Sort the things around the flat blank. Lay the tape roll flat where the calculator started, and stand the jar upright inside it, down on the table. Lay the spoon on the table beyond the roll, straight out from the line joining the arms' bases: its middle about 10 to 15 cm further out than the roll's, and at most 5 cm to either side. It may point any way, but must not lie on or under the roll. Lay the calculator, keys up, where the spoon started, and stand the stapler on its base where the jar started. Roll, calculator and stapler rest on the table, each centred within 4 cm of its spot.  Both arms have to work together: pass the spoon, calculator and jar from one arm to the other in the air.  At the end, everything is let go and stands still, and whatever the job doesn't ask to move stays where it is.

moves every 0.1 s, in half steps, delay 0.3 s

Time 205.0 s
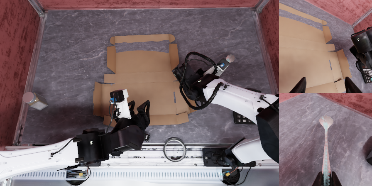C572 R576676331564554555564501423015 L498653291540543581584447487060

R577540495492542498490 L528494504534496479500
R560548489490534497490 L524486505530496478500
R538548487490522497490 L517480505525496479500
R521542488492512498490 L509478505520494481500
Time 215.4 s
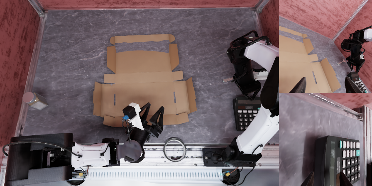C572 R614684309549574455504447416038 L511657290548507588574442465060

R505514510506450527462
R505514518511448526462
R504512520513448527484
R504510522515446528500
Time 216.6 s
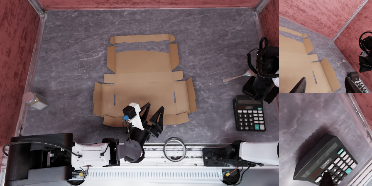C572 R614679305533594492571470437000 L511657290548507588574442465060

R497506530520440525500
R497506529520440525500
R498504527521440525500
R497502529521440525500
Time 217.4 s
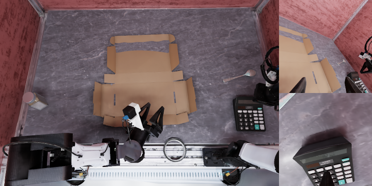C572 R614678303504599509596498474000 L511657290548507588574442465060

R499522531512474508500
R501524530511482505500
R506528527511486504500
R507530525512488502500
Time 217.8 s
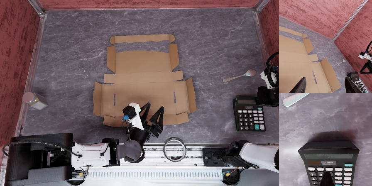C572 R613679303493599513599508492000 L511657290548507588574442465060

R507528523512490502500
R507524525510492501500
R507518525510494501500
R507516525510494501500
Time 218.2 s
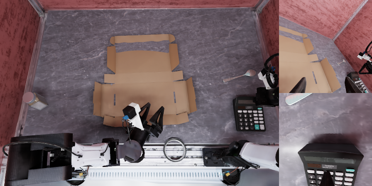C572 R612681303490599514599510497000 L511657290548507588574442465060

R506514523510494501500
R504514522508494502500
R505512518506496502500
R503506516506498500500
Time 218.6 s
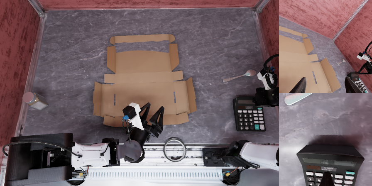C572 R612682304490598515599510498000 L511657290548507588574442465060

R505500510
R503498505
hold
hold
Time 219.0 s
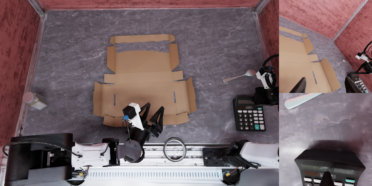C572 R613684306489598517599511500000 L511657290548507588574442465060

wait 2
R497502503
R495504509
R495504511
R498508508
R498512506
R499512504
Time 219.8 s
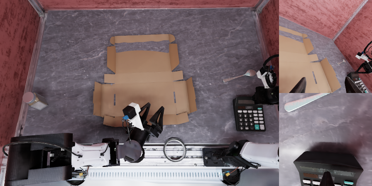C572 R613684307489598519599511501000 L511657290548507588574442465060

R497512501
R497508501
R497506501
R497506501
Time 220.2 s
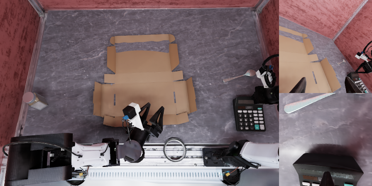C572 R613685307489598519599511501000 L511657290548507588574442465060

R497506501
R497506501
R497504501
hold
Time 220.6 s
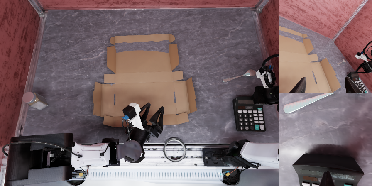C572 R613685307489598519599511501000 L511657290548507588574442465060

hold
hold
R503506499
R503510499
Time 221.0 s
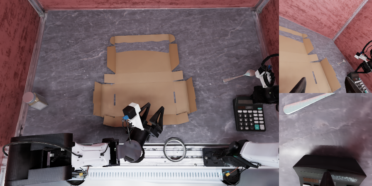C572 R613685308489598519599511500000 L511657290548507588574442465060

R503510499
R503504499
hold
hold
hold
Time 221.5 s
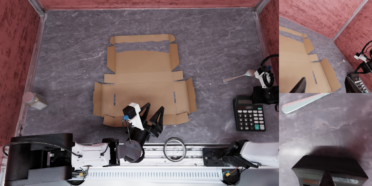C572 R613686307489598518599511500000 L511657290548507588574442465060

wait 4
R499510489494498500500
R496520478489498501500
R493520483491498501500
R491522487491498503500
R493522489491498501500
R492520491491498501500
R494520492491498501500
R494520494491498501500
R495520494491498501500
R495520496491498501500
R496520499485498502500
R496522501480500502500
R496522501476500503500
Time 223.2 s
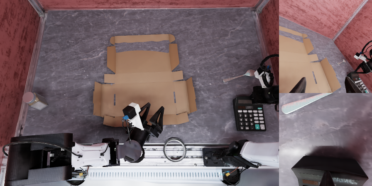C572 R613686308489598518599511500000 L511657290548507588574442465060

R494522498474500502500
R494524492470502501500
R493524487466502502500
R493522481461502503500
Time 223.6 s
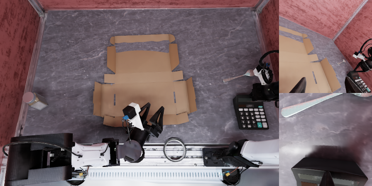C572 R613686310489598514599511501000 L511657290548507588574442465060

R494522479461502503500
R494522479461502503500
R494522479461502503500
R494524479461502503500
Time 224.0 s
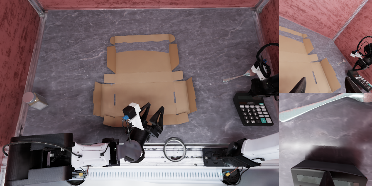C572 R613687312489599506599511500000 L511657290548507588574442465060

R494524477461502503500
R494524477464502501500
R495524475464502501500
R493524475466502502500
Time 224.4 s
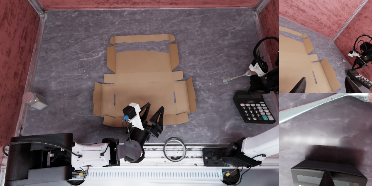C572 R613687314488599492599512499000 L511657290548507588574442465060

R495526475466502502500
R496526472466502502500
R494524467464502501500
R494506471470500501500
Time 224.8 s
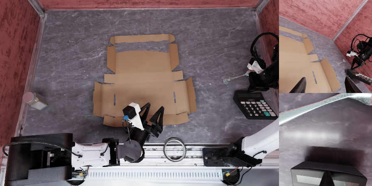C572 R613688315489598484599511497000 L511657290548507588574442465060

R497488484479500500500
R497480489484500499500
R496480486487502500500
R495482484487500502500
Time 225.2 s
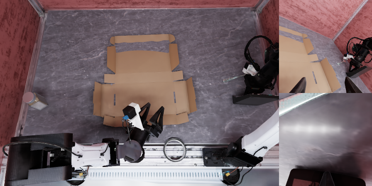C572 R613694313488595472599511496000 L511657290548507588574442465060

R493482483489500503500
R494482486489500503500
R493486487489500503500
R495490488491500501500
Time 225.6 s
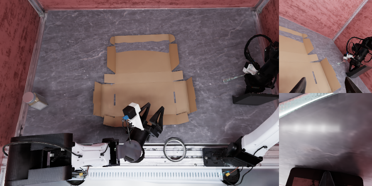C572 R613694313489595470599510495000 L511657290548507588574442465060

R495496488493500502500
R497498491
R499500497
hold
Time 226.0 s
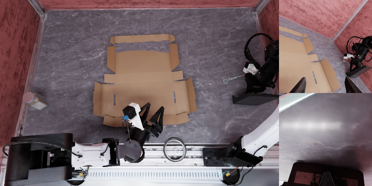C572 R613692312488594467599510495000 L511657290548507588574442465060

hold
hold
hold
hold
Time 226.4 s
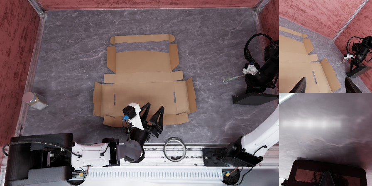C572 R612692311488593465599511495000 L511657290548507588574442465060

R501484511503516497500
R500466521506530494500
R500450527509542490500
R497442529509550490500
R494436525511554491500
R494428527513556491500
R494424525514556490500
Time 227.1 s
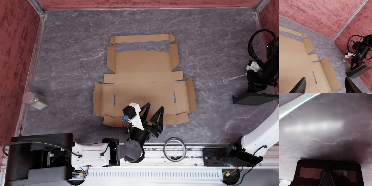C572 R613689315488594468598507483000 L511657290548507588574442465060

R495422524516558490500
R495424515516558490500
R495426511516558490500
R497426510516558488500
